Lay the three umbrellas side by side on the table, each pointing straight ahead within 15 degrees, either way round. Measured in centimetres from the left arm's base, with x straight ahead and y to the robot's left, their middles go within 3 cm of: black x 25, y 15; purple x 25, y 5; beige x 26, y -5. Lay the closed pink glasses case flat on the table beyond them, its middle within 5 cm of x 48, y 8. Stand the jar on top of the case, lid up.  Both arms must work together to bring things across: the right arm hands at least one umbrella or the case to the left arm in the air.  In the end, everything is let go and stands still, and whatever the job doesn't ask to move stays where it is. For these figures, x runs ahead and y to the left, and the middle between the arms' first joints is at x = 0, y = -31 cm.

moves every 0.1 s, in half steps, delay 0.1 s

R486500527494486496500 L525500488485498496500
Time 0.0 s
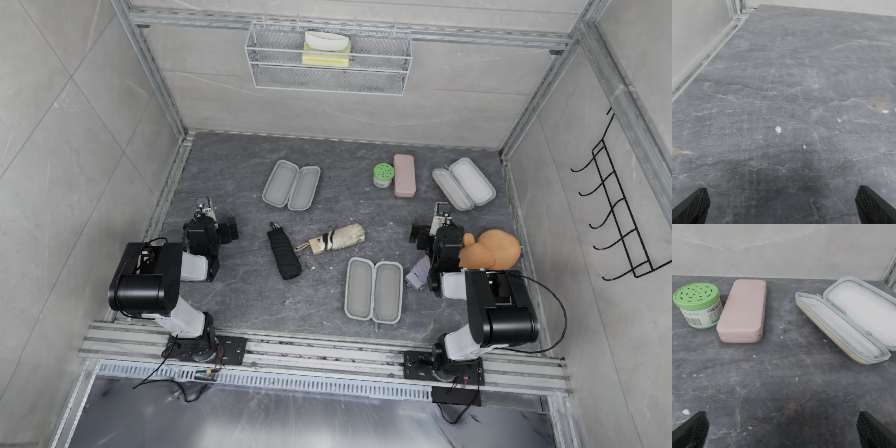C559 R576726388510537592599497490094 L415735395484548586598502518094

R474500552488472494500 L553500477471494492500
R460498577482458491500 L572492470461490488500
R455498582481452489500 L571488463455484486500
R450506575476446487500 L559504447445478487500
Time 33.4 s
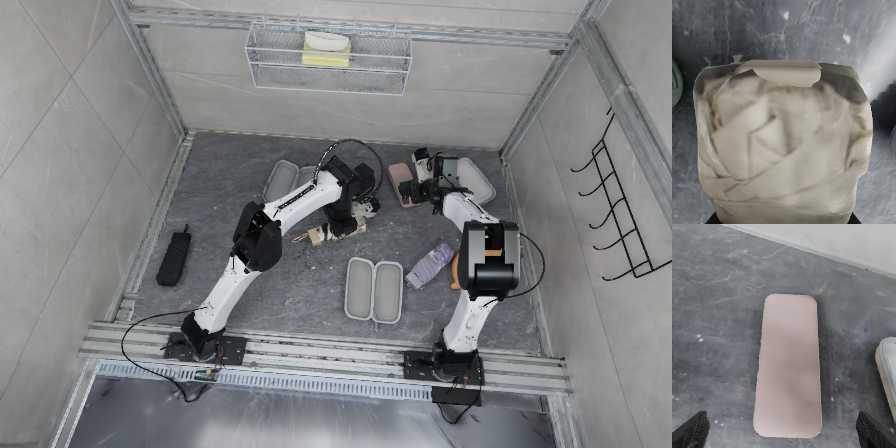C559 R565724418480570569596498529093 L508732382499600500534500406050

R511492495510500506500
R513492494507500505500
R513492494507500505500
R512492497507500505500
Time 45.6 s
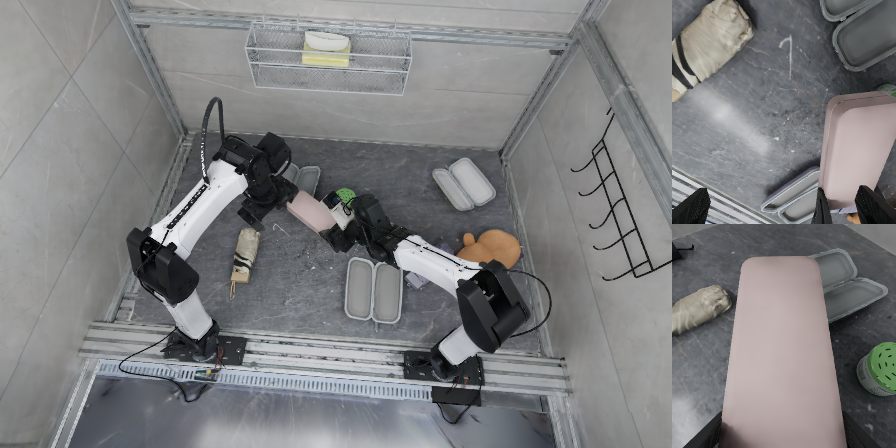C559 R500712374440561552565500576068 L468696373511599512566484573093

R479532434489494492490 L513500505495474507500
R488532448491496491490 L504510503494482510500
R497536457490498489490 L496518502494488510500
R500536464490500489490 L492522502494494510500
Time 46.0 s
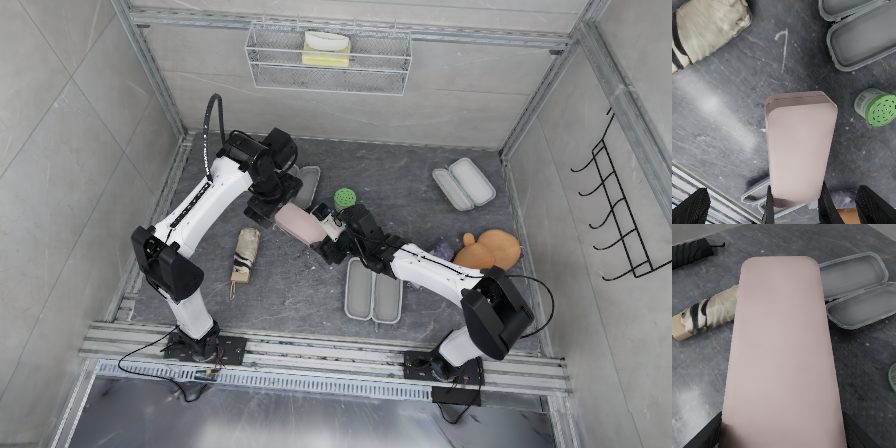C559 R494712365436561547559500581068 L472693373512598513558482580093

R503538470490502489490 L493522503496496511500
R504536471491502491490 L493520503496498511500
R505536473491502491490 L493522503496498511500
R505536473493502490490 L495520503495500509500
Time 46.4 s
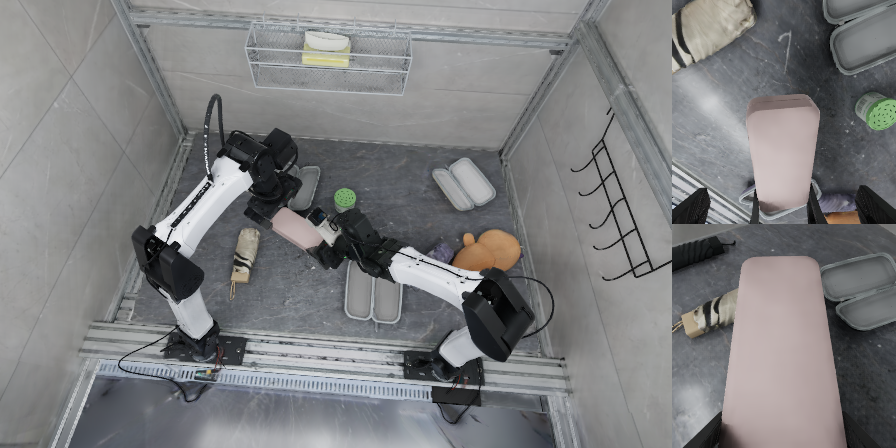C559 R491712362435561545557500582068 L471693373511599513556483581093

R505534473493500490490 L496514500496500506500
R507534477493502490490 L497508499
R512534483493502490490 L496504497
R514536489493504490490 L499502498
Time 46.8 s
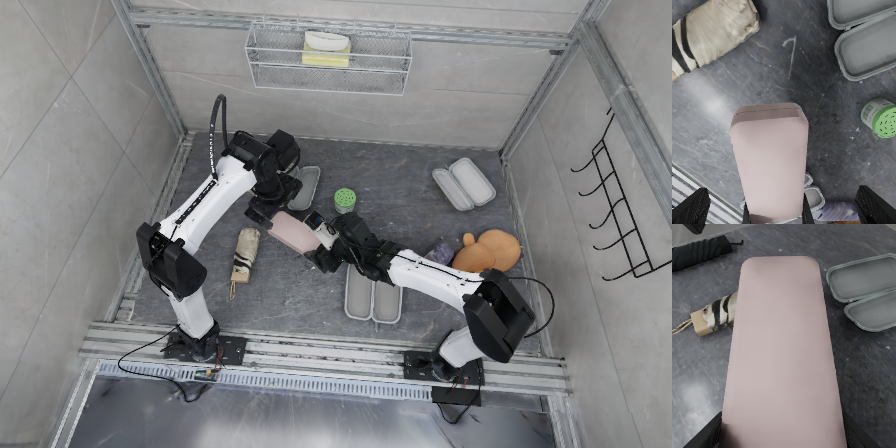C559 R490711360434561544556500583068 L471695374508599512556486581093

R515536490493504490490
R515536490493504490490
R514536489493504490490
R513532489493504490490
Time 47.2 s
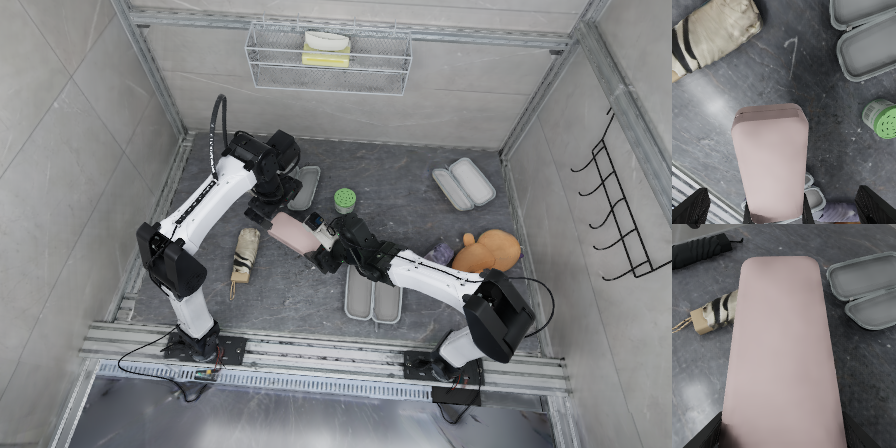C559 R490713359435562544556500583068 L470695374507599511557487581093

R508522494495502494490
R505512497
R502508499
R502506499
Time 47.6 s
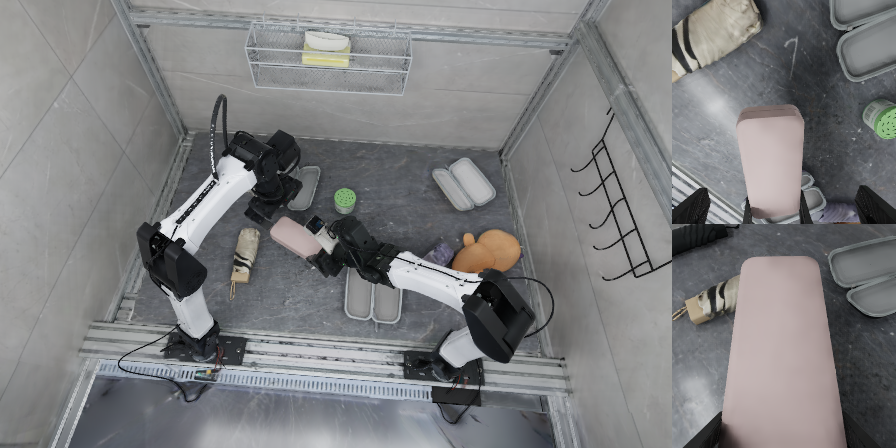C559 R492715358437565543557500582068 L470695374507599511557487581093

R501504502
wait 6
L501530497488500503500
L503560496478498506500
L502566495476498505500
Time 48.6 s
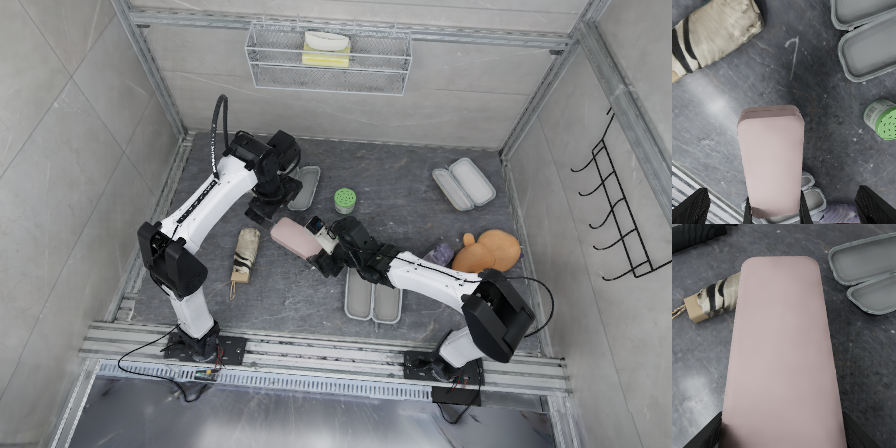C559 R492716358438565543557500582068 L470695374507599511557487581093

L502566495481498502500
L504552500490498498500
L504544505496496495500
L506538508
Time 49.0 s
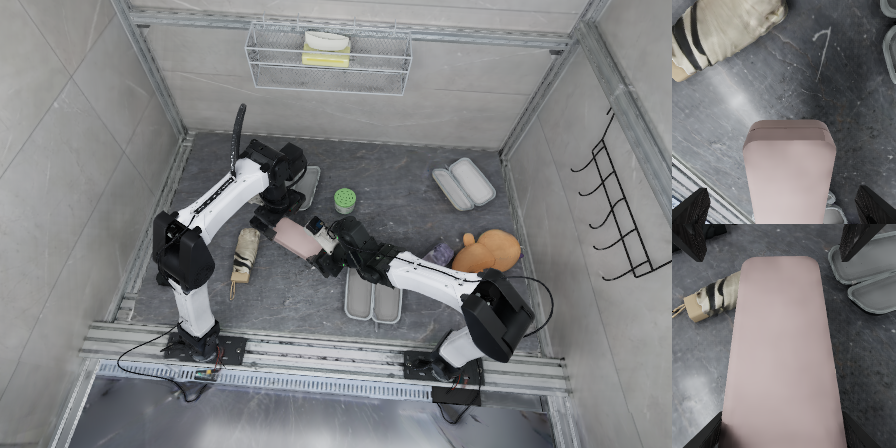C559 R492716358438565543557500582068 L471708371501600497557501582093

L505530511500496496500
L505524511
L505520511
L503522510
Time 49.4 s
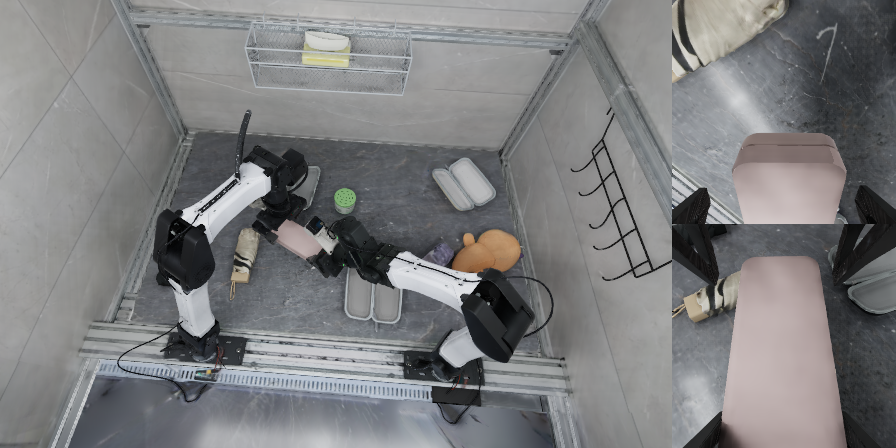C559 R492716358438565543557500582068 L471712371502600496557502582093

L502520508
L503520507
L503518507
L503516507
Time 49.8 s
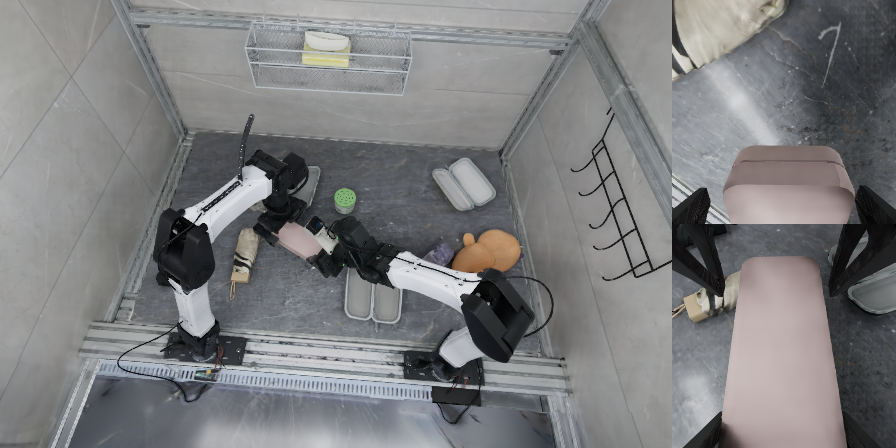C559 R492716358438565543557500582068 L471716371501600496557502582093

L503508507
L502504508
L501500506
L501500506
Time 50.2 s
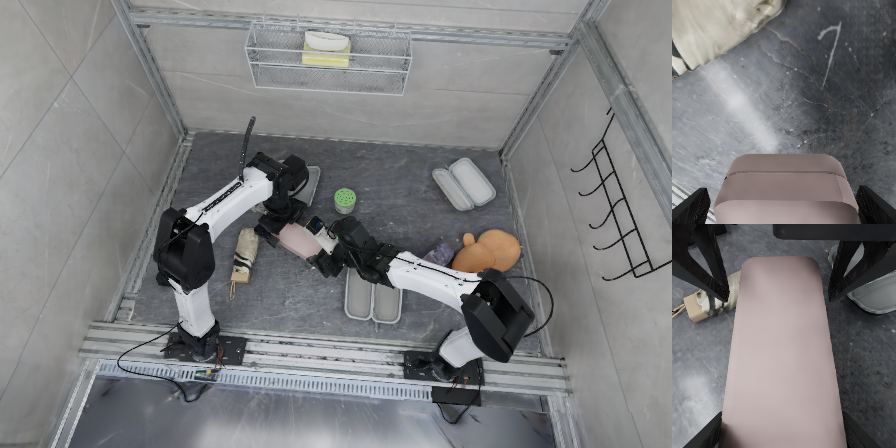C559 R492716358438565543557500582068 L471718372502600496557502582093

L500500504
L500500504
hold
hold
L500500500499500498460
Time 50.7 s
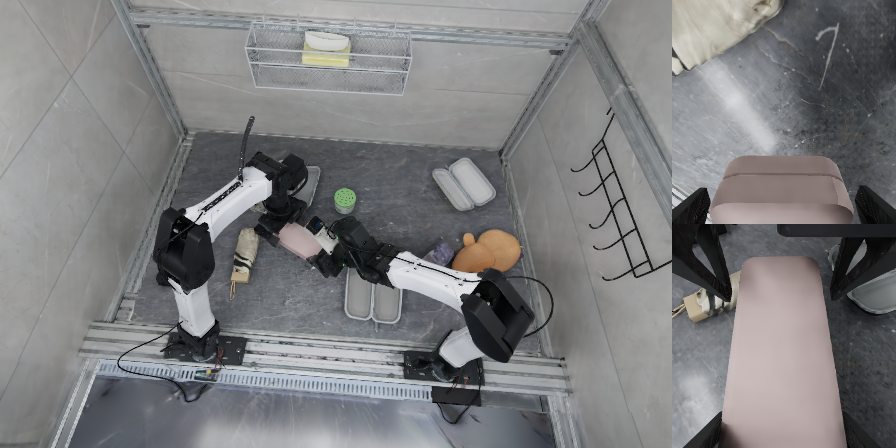C559 R492716358438565543557500582068 L471718372503600497556501583093

L500500500500500500460
L500498500500500500460
L500498500500500500460
L500498500500500500460
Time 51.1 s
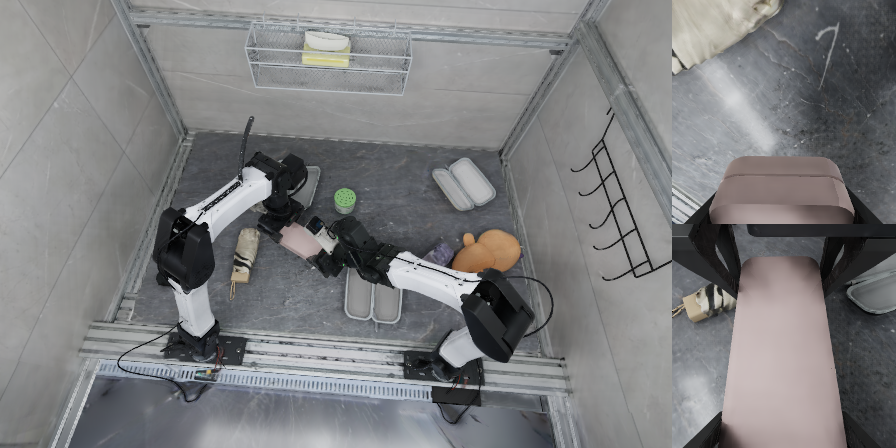C559 R492716358438565543557500582068 L471718373503600497556501583068

L500498500500500500460
hold
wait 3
R499498498500500500527
R499498498500500500527
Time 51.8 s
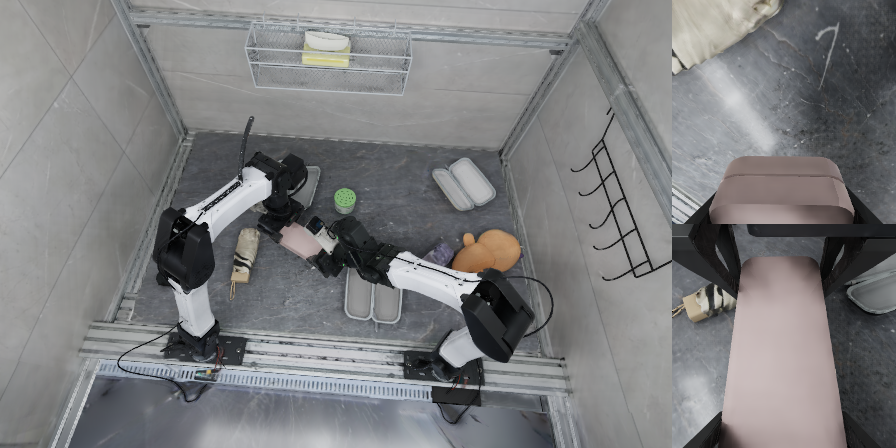C559 R492716358438565543557500582069 L471718373503600497556501583068

R500500500500500500524
hold
hold
hold
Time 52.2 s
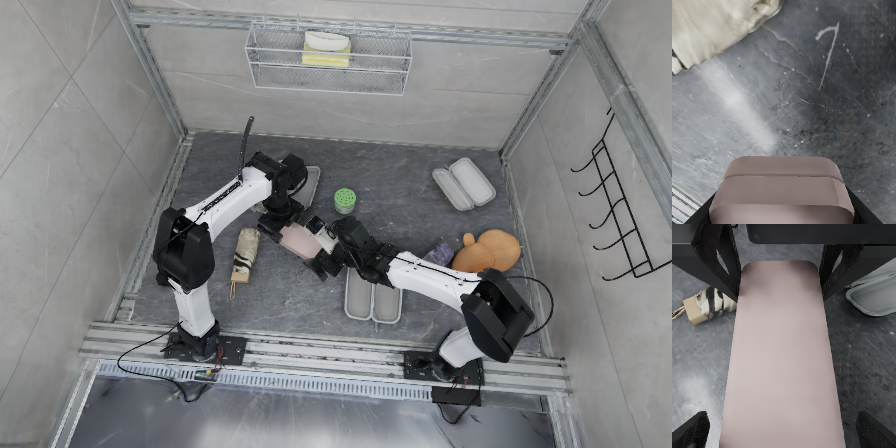C559 R491716358437565544557500582093 L471718372503600497556501583068

R516486488
R530468479
R551452468497508499500
R568444461497516499500
R573460462496522495500
R587490469492530493500 L480500514500492500490
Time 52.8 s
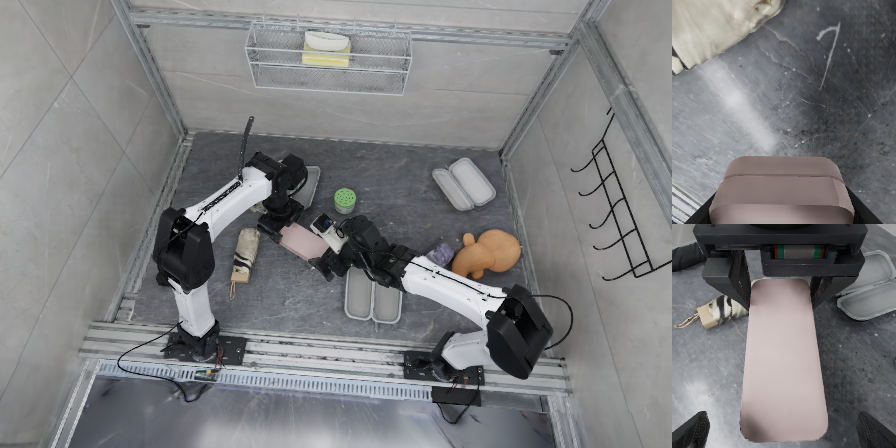C559 R497705355436561547559500580093 L471718372503600496556501583068

R598514477488536490500 L461500525500484500490
R604522481488538490500 L448500534501480502490
R603518492489540492500 L439504539501476502490
R604514503492542493500 L435506540501474502490
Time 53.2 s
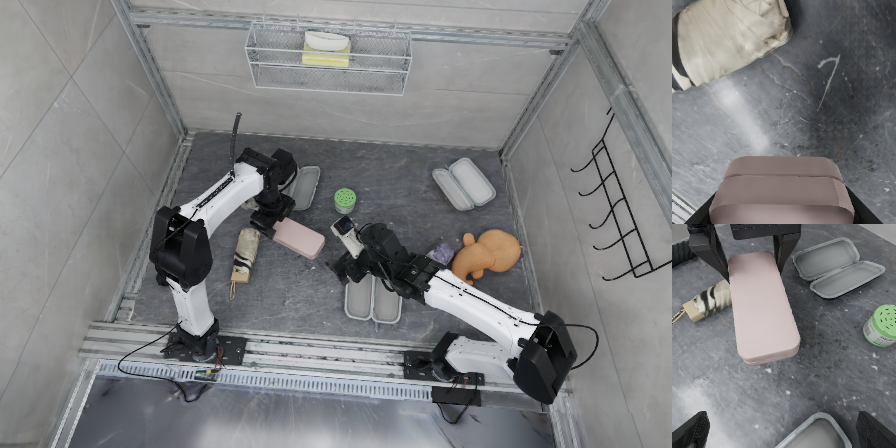C559 R509703351444562555570500571093 L465718377504600497548501588068

R604516508493542495500 L431510545501470502490
R577520503493530495500 L451510532501480502490
R575518508493528495500 L455512535501480502490
R578514513493530495500 L450514540502478504490
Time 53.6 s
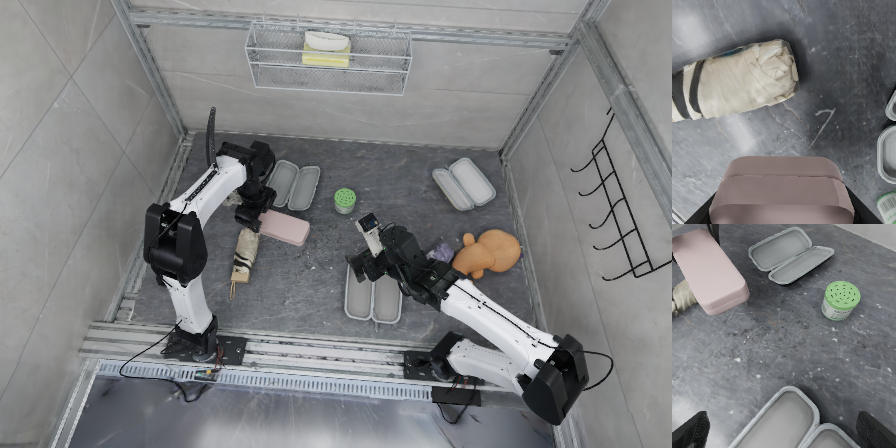C559 R521702353455563563582501558093 L454719382503600496534502594068

R592512520493536495500 L438516550504472503490
R570512511494526496500 L449514541504478503490
R567514510494526496500 L449514542504478503490
R571514513494528496500 L447514546504478503490
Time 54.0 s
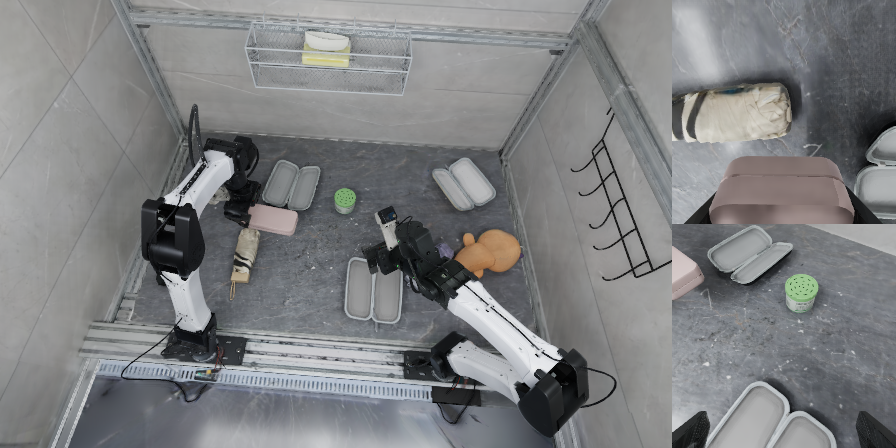C559 R532702357465563569589500545093 L444721388503600496521503598068

R587512518494534496500 L437516553504474503490
R565510511495526498500 L449514541504478503490
R565508506495526498500 L449514541504478505490
R571508505495528498500 L446514544504478505490
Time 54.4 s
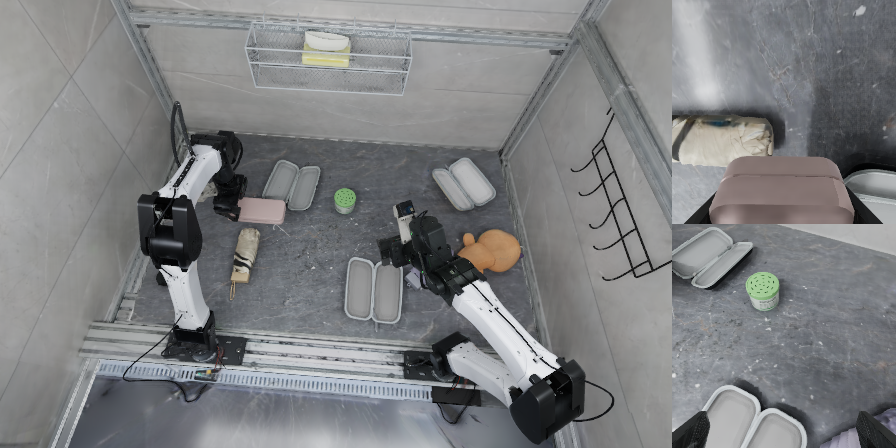C559 R542702361475564573595500532093 L436722394503600497508503600068

R587504509495534498500 L434516552504472505490
R566504504496526500500 L444516540502478504490
R563504496496524500500 L443516539500478504490
R569500491497526499500 L444516540502476504490
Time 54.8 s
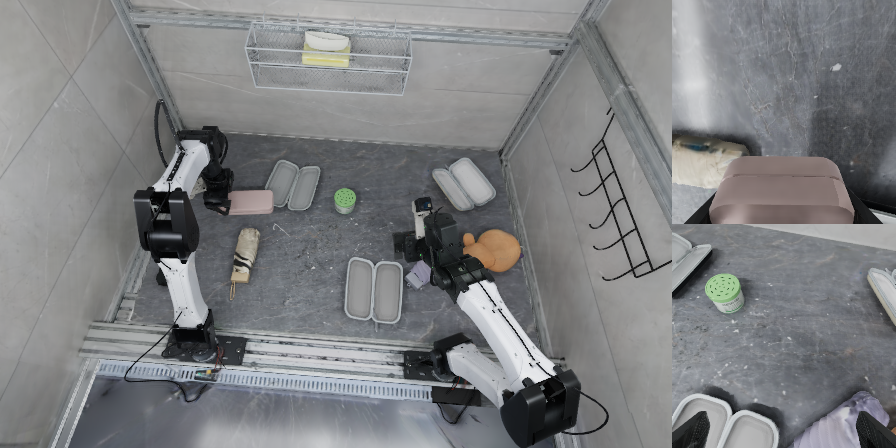C559 R554702364487565575598500518093 L426724401503600498494502600068

R586498489497532499500 L434518547500472504490
R564502489497524499500 L447516528498478505490
R561504484496524500500 L445516529498476505490
R566506481496526500500 L443516530497476504490
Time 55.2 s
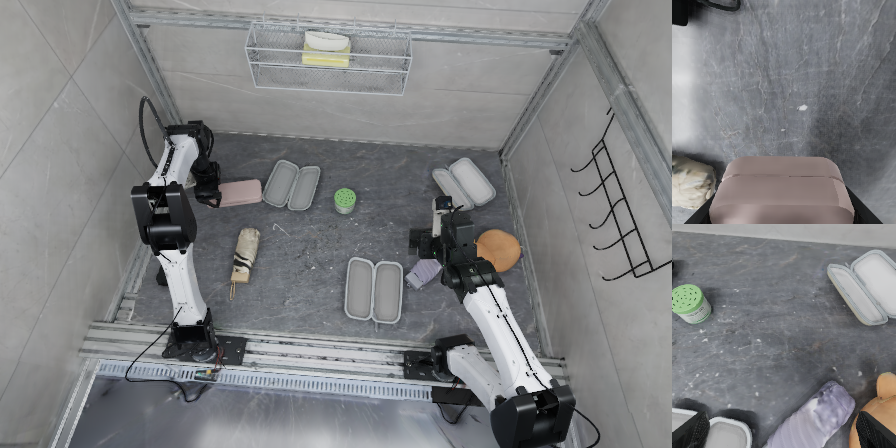C559 R565701364497564577600500503093 L416726408502600500480501598068

R583504478496532500500 L434518543497470504490
R561506479496524500500 L445518529497476504490
R559508476494524501500 L449530518495478503490
R567508474494526501500 L454538516495480503490
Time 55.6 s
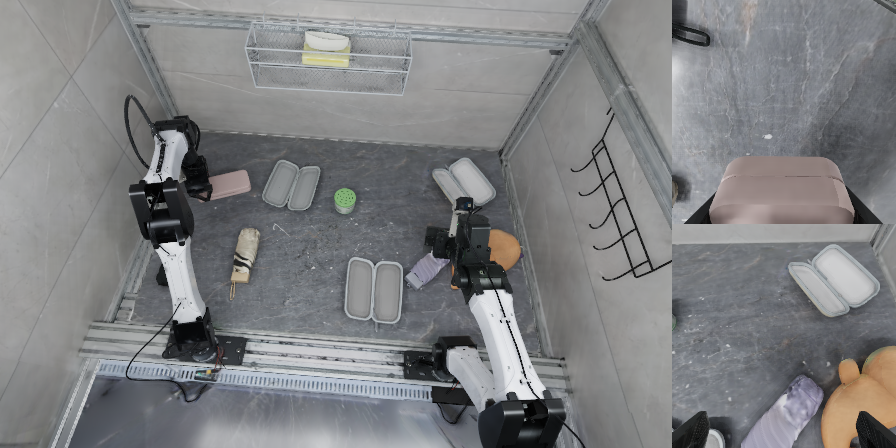C559 R576700363509564577599500489093 L407728414502600501467500594068

R580506472496530500500 L451542528497480504490
R581502465496532500500 L461554521497486504490
R576502459496530500500 L476560510497492504490
R572502456496528500500 L489558505
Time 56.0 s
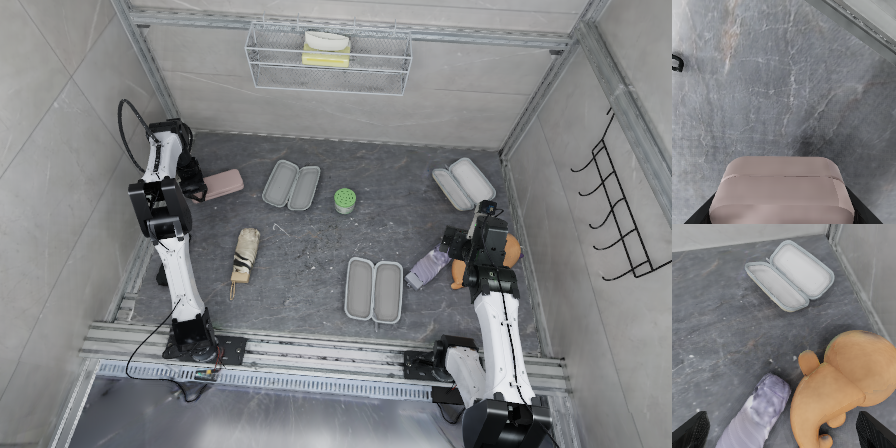C559 R589700360523564573595500470093 L400734417502600499459501591068

R569500449496528502500 L497554504
R564500444496528502500 L496550506
R559502443496528502500 L496546506
R558502441496528500500 L496536506
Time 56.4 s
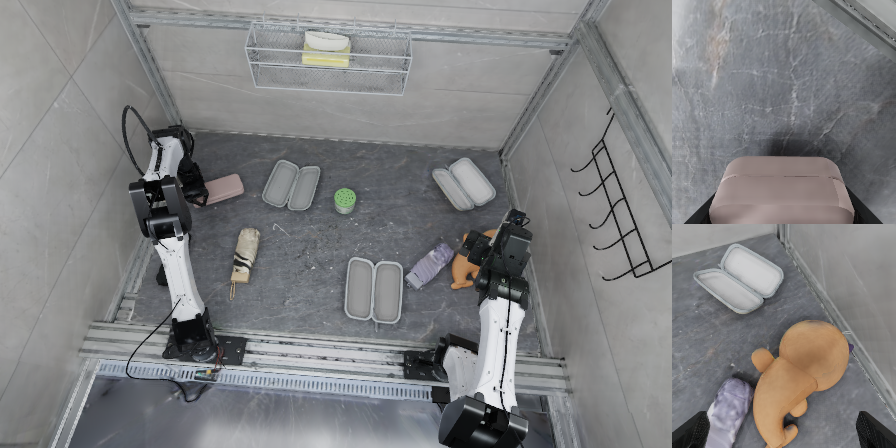C559 R603699353537564568588501452093 L400740417502600499458502591068

R557504439496528500500 L497528504
R555504440496526502500 L498522501
R554504441496526502500 L499520498
R554504443496526502500 L499516498
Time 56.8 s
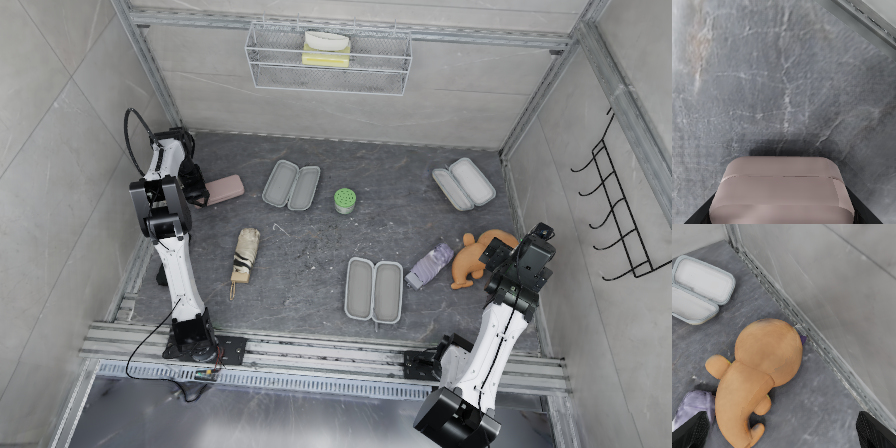C559 R614698343549563560577500436093 L399742418501600500458501591068

R534504459496516502500 L500510500
R512504479496506502500 L499510498
R495502494 L499510498
R490502498496494502500 L497510499
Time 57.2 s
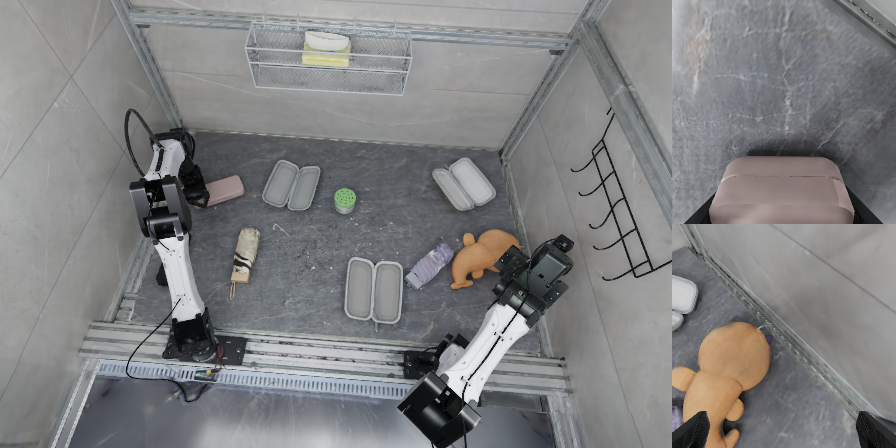C559 R621698337556563553569500427093 L399743418501600500458501591068

R492502497 L496508497
R492500497 L496508497496500502527
R495500498 L496508497496500502527
R496498500 L496506497498500501524
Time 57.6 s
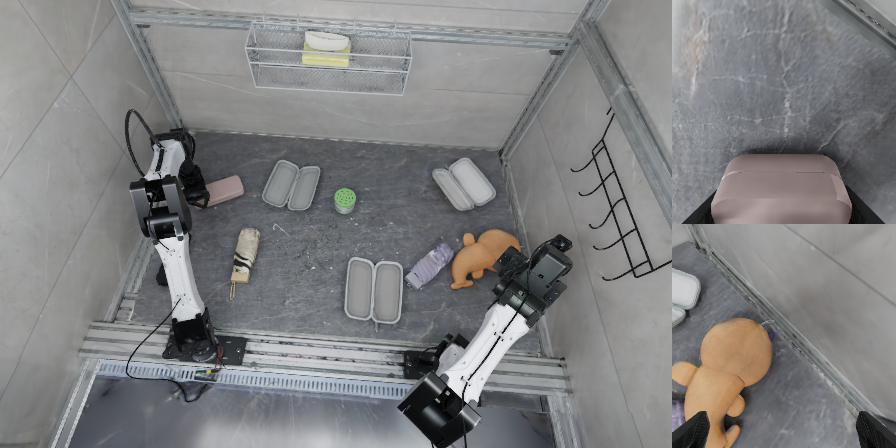C559 R620698337554565553570500429093 L399744418500600499458501591081

L503490501
R500496500 L504488500
R502496499 L505488502
L504464500
